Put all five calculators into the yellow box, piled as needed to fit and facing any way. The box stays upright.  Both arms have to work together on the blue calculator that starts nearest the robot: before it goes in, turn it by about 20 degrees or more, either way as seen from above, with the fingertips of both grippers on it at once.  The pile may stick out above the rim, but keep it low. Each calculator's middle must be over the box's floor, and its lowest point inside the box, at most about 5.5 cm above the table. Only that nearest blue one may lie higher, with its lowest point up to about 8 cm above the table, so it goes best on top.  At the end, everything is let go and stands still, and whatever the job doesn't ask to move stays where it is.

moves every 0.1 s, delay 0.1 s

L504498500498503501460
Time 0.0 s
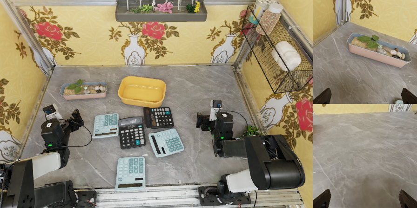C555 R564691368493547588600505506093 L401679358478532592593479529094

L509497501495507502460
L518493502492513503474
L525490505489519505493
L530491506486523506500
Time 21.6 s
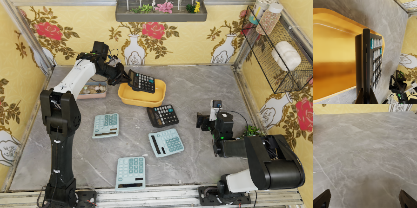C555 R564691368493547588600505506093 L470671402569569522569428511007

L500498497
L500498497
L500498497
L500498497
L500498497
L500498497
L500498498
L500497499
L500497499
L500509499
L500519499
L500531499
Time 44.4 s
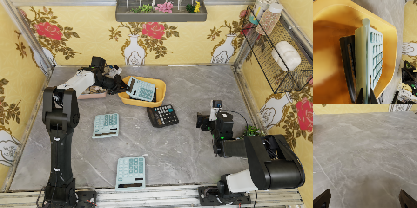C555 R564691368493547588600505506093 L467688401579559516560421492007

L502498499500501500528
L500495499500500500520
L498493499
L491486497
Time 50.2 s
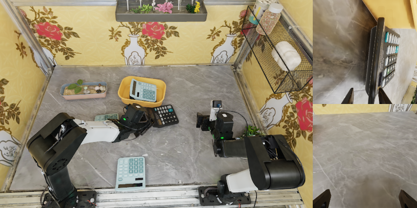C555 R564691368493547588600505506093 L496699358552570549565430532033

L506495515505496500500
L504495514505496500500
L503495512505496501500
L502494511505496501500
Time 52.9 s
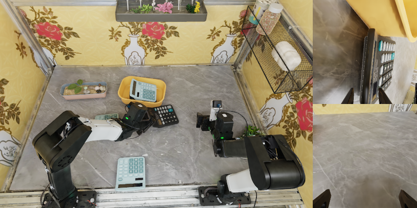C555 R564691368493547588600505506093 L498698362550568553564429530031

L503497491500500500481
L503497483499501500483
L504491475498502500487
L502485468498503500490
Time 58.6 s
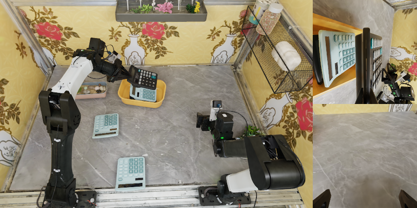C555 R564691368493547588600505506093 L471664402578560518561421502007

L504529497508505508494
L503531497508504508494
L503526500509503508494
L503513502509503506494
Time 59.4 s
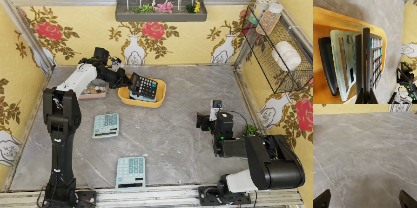C555 R564691368493547588600505506093 L471678401575564517565425494007

L501503501505499503494
L501503501504499503494
L501503501504499503494
L502503501504499503494
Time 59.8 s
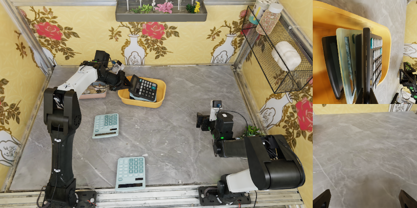C555 R564691368493547588600505506093 L471681401575564517566425493007

L501504500503499503494
L501503499503499503494
L501501499503499503494
L501501499503499503494
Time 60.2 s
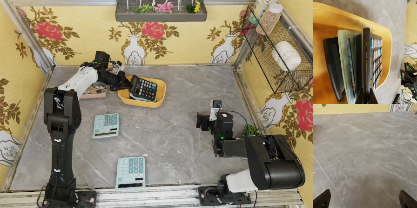C555 R564691368493547588600505506093 L471682401575564518566425493007

L501499499503499503494
L502498499503499503494
L501498499502499503494
L501498499502499503494
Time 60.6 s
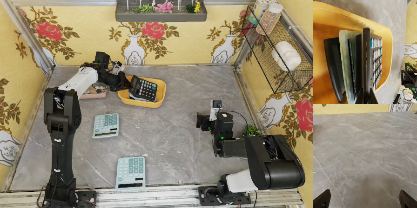C555 R564691368493547588600505506093 L471682401575564518566425492007

L501498499502499503494
L501498499502499503494
L501498499502499503494
L501498499502499503494
L501498499502499503494
L500497499502499503494
L499497499
L498497499
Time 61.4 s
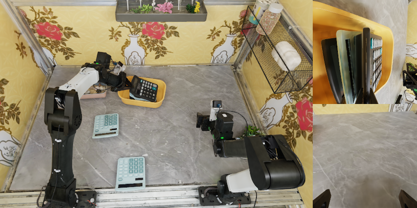C555 R564691368493547588600505506093 L472683401574565518567426491007

R489497497498498498460 L498496499501499501532
R478494494496495496460 L499495499500499501532
R466491491494493493461 L499492498500499501522
R464489491494493491480 L498490497
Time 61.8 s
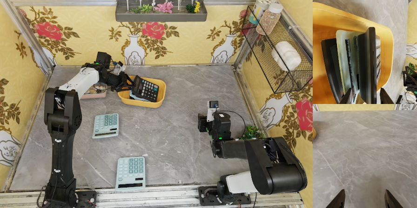C555 R558691366489548587599503511049 L472683401574565519567426491037

R464492489492493488490 L497488497
R480500490492497490500 L498489497
R481501489491497489500 L494486495
R478500488492496487500 L491481495
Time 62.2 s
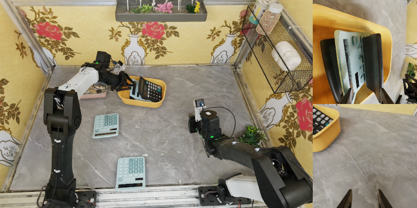C555 R545687363483553583598497522035 L472682401574564519567426491037

R467495487492493486500 L487476494
R478494491495496489500 L490478495
R481495491495497488500 L484477494502498504500
R478498489495496487500 L479477492503497507500
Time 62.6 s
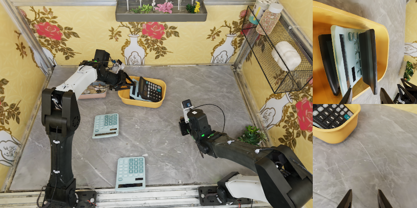C555 R535686359481559578594488531035 L471678399574565518567426491037

R468496488495493486500 L474476490504496509500
R465496488495492485500 L466481485504495512500
R468499488494493483500 L459489480503494514500
R471500488494494483500 L456496478503494515500
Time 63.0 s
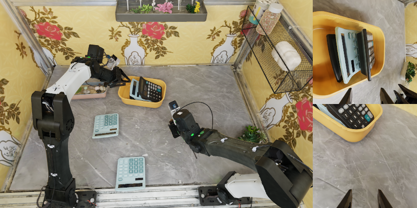C555 R522684355479564574588479542035 L465669397569568525572431488037

R471500488495493482500 L454499477503494516500
R471500487496493482500 L453500477504494517500
R473500488497493482500 L456501478504494517500
R472500488497492482500 L455501478505494517500
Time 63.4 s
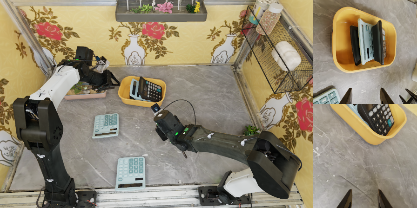C555 R509682350480569570579470553035 L453667389558575531581442490037

R472500489498491481500 L454502478505494517500
R473500489499491482500 L455503480505494516500
R473500489499490481500 L454504481506494517500
R473500489500490481500 L454504481507494517500
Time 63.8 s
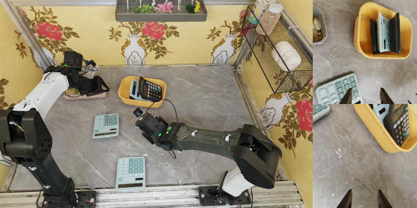C555 R496682346481573566568461562035 L442666381545581537588454492037

R474499490500490481500 L456505481506494517500
R473500490501490481500 L455504482507494517500
R473501490501489480500 L455504482507494517500
R475502490501490480500 L456506482506494516500
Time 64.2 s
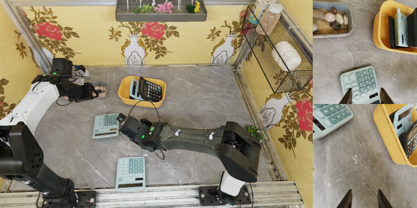C555 R484681342483575564555453569035 L430667373532584544594467495037

R475502490502489480500 L455506481506494517500
R475502490503489480500 L454507481506494517500
R476502491503489480500 L457508481506495517500
R474502491503488480500 L460508484505495515500
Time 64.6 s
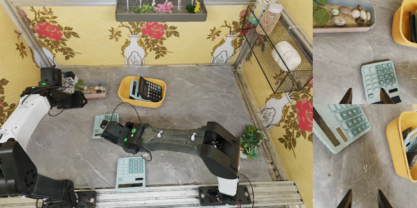C555 R472680338484575564539445574035 L418668366517585550598481499037

R472503491504487479500 L465508486505496514500
R477503492504488480500 L470507490504496512500
R477505492505488480500 L476507492503497510500
R480506493505488479500 L480505496503497508500
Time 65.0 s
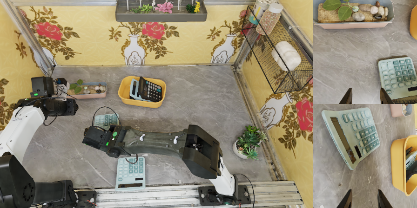C555 R459680335485575564522439576035 L410670360506584554600492501037

R480505495505489480500 L483506496502497507500
R489506496504492483500 L486505497501497506500
R495507498504493485500 L489504498501498505500
R497507499504494486500 L490504499501498504500
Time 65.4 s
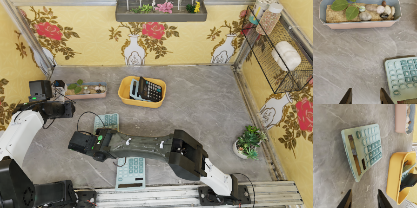C555 R450680333486574565507435576035 L407671359502583556600496502037

R495506500504494487500 L491505498500497504500
R494507499504495488500 L491505498500497503500
R498507498503496489500 L492504498500497503500
R500508499503497490500 L493504498500498503500
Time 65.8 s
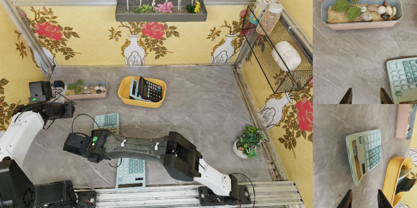C555 R446681332487574566499433574035 L406671359501582557600497502037

R500508500503497490500 L493503498499498502500
R499509501503497490500 L493503498499498502500
R500509501503497491500 L493503498499498502500
R503509501503497491500 L493503498499497502500
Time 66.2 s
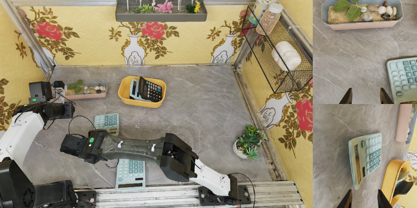C555 R444682332487573567494432573035 L406671359501582557600498502037

R504508501503498492500 L493503498499497502500
R504507501503499493500 L493503498499497502500
R504508501502499493500 L493503498499497502500
R504507501502499494500 L493503498499498502500
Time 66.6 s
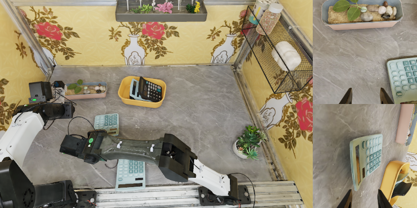C555 R444682332488573567491432572035 L406671359501582557600498502037

R504506501502500494500 L494503498
R504505501502500495500 L495503499
R504505501502500495500 L496503499
R505506501502500495500 L496503499
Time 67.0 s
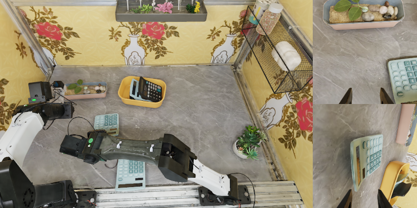C555 R444683333488573567490432572035 L406671359500582557600498502037

R505506500502500495500 L496503499
R505506501502500495500 L496503499
R505506501502500495500 L496503499
R505506501502500495500 L497503499
R505506501502500495500 L498502499
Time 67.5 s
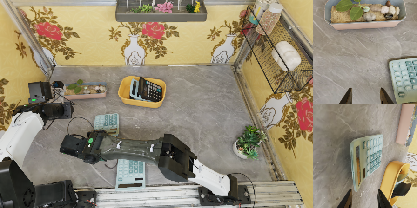C555 R444683333488573567490432572035 L405671359499582557600499503037

R505506501502500495500 L499502499
R505506500502500495500
R504506500501500495500
R504505499500500496500
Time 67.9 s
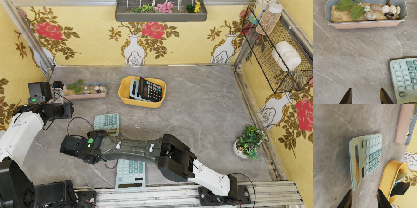C555 R444683333489572569489431571035 L405672359499582557600499503037

R503503499
hold
hold
hold
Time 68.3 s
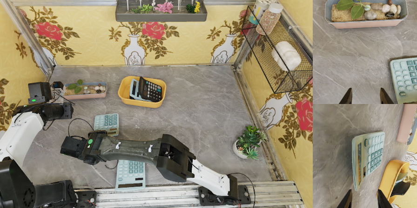C555 R445684333491572569488431571035 L405672359499582557600499504037

hold
hold
hold
hold
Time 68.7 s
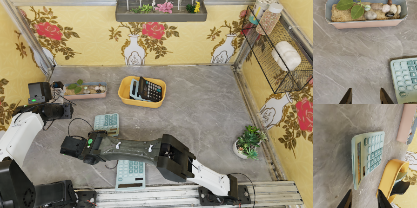C555 R445684333491572569487431571035 L405672359499582557600499504037

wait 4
R497510503
R496520507500502500500
R496520507
R497521510
R497516512501502503500
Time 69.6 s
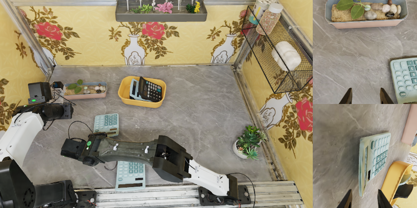C555 R444690333493573568485431571035 L405672359499582557600499504037

R496513513501502504500
R499512512500502502500
R502516512
R502515511
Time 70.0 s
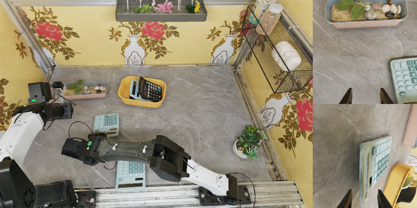C555 R443692335492572569488431571035 L405672359499582557600499504037

R501512511
R500509510
R500508510
R500509510
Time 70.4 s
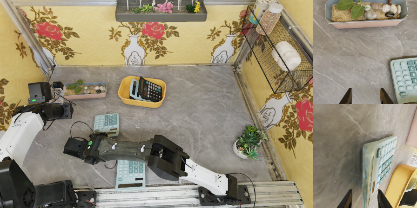C555 R443695337493572569487431571035 L405672359499582557600499504037

R500508509
R501508508
R501507506
R501505505
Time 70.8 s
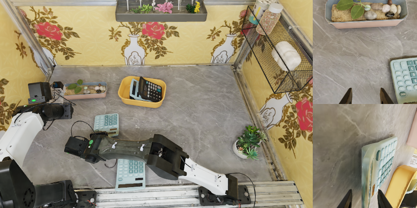C555 R443697338493572569488430571035 L405672359499582557600499504037

R501505505
R502505505
R502505504
R502505504
R502505504
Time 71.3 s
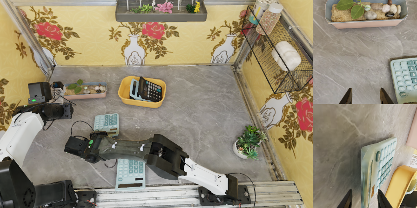C555 R442697339492572569488430571035 L405672359499582557600499504037

R502505504
R502505504
R502505504
R502505504
R502505503
R502505502
R502505500
R501505498
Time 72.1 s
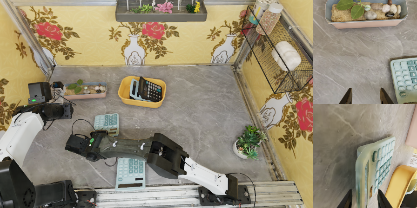C555 R442697340492571570489430571035 L405672359499582557600499504037

R501505498
R501505498
R501504498
R501504498
R501504498
R501504498
R501504498
R502506497499500500466
R502508495499500500466
R502508496499500500487
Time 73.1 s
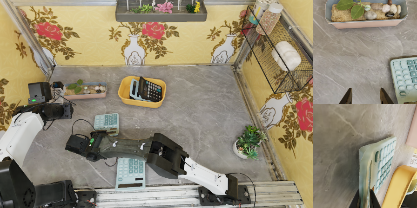C555 R442697340492571570490429570011 L405672359499582557600499504037

R503508494497499499492
R505502492496499499492
R507496491496499499492
R512489487496499499492
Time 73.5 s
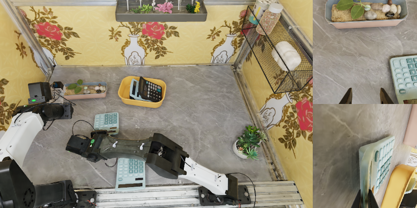C555 R442697341492569572491427568009 L405672359499582557600499504037

R517481483495499499492
R523468479496500502492
R527459477497502505492
R533447476500504509492
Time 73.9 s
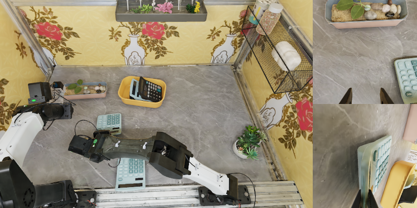C555 R447694340493569572490428569009 L405672359499582557600499504037

R535437477502505513493
R538430485504507516494
R537422495506508520494
R536420510508509522494
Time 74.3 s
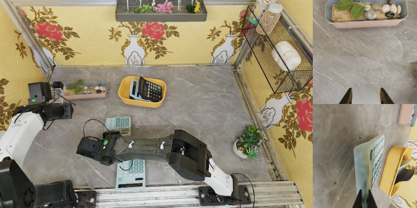C555 R460682334493570571496428570007 L405672359499582557600499504037

R538423520509510521494
R534435531510510519494
R530446536509509517494
R525455535509507515494
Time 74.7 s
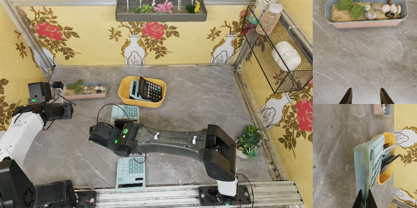C555 R471665340488566574513427567007 L405672359499582557600499504037

R521460536509505515494
R518462536509504515494
R516462537509503516494
R513465539509503517494
